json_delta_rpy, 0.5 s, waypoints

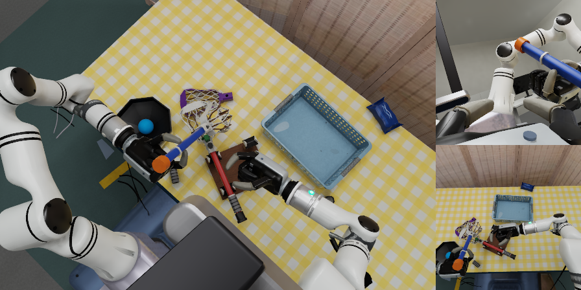R 316 33 327, -77 50 40, 38 86 -33, 33, tips -10 72 129, -9 129 136, -15 89 80, -33 88 75, -52 93 72. L 287 162 350, 73 -44 52, -28 -89 -36, 16, tips -7 80 127, -5 122 135, 5 90 80, 22 91 75, 41 97 72. Camera 210 -18 1110, 17 16 -97, 67 -74 0

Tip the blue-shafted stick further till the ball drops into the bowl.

{"right": {"position": {"x": 4.4, "y": -4.4, "z": 8.8}, "rotation": {"roll": -4.4, "pitch": -13.4, "yaw": 4.6}, "grip": 0.39, "thumb": {"thumb_x": 0.0, "thumb_y": 0.5, "thumb_z": -0.1}, "index": {"index_x": 0.0, "index_y": -0.5, "index_z": -0.1}, "ring": {"ring_x": 0.0, "ring_y": 0.0, "ring_z": -0.1}}, "left": {"position": {"x": 0.9, "y": -65.1, "z": -14.6}, "rotation": {"roll": 5.3, "pitch": -5.2, "yaw": -12.4}, "grip": 0.00, "thumb": {"thumb_x": 0.0, "thumb_y": -0.3, "thumb_z": 0.1}, "index": {"index_x": 0.0, "index_y": -0.5, "index_z": -0.2}}}
